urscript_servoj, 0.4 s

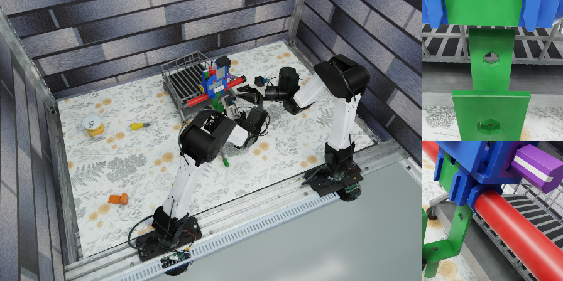R joints 9 106 35 62 -50 -28, 386 -114 123, 51 86 -11, 83 -45 34, 24. L joints -62 123 68 15 -66 -39, 357 -30 72, 95 16 -26, 17 -99 3, 24. Camera -344 303 955, 55 -22 -81, -38 -92 0
servoj([0.1549, 1.8531, 0.6121, 1.0798, -0.8717, -0.4835]) # right
rq_move(190) # right
servoj([-1.0752, 2.1499, 1.1813, 0.2702, -1.1434, -0.6878]) # left
rq_move(191) # left

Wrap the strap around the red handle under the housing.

rq_move(191) # right
servoj([-1.0373, 2.1721, 1.2066, 0.2963, -1.1257, -0.6234]) # left
rq_move(218) # left
